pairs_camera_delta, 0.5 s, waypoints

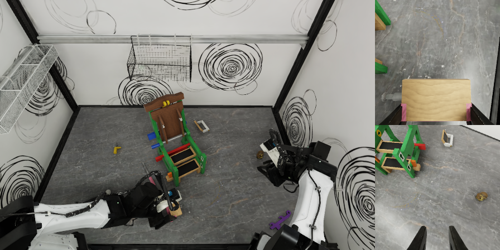R 275 150 777, -45 2 90, 80 -44 41, 27. L -65 317 810, 65 29 71, 35 71 -61, 70. Camera 897, 1 -64 -77

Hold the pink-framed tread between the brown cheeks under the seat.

R: position x=-1 y=-4 z=-12 rotation rx=+3.5 ry=-6.9 rz=+4.0 grip=-1 | L: position x=+72 y=-12 z=-12 rotation rx=+14.2 ry=+17.7 rz=+3.1 grip=-40
